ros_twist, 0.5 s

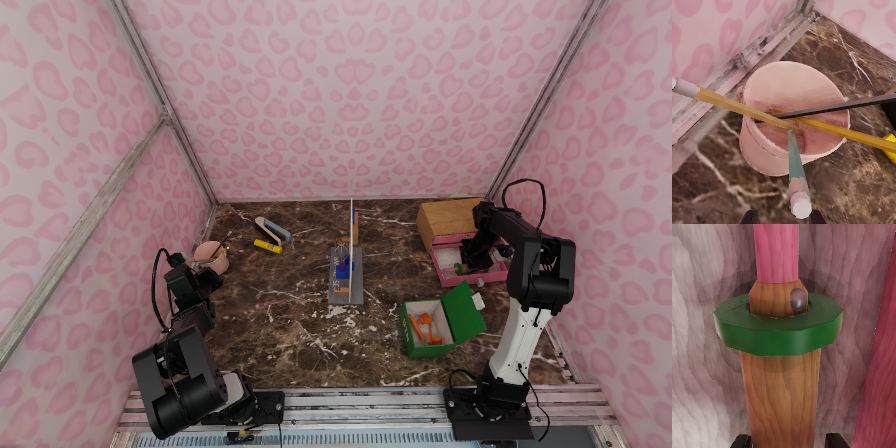R 381 -367 42, -2 1 -100, -100 -8 2, 37. L 333 459 115, 82 27 -51, 47 -83 31, 26. Camera -114 59 873, 64 1 -77, -1 -100 -2

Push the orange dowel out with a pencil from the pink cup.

right_twist: {linear: {x: 0.004, y: 0.035, z: 0.078}, angular: {x: 0.03, y: -0.14, z: 0.27}}
right_gripper: {position: 0.037}
left_twist: {linear: {x: 0.017, y: 0.006, z: -0.007}, angular: {x: 0.00, y: -0.01, z: 0.00}}
left_gripper: {position: 0.025}
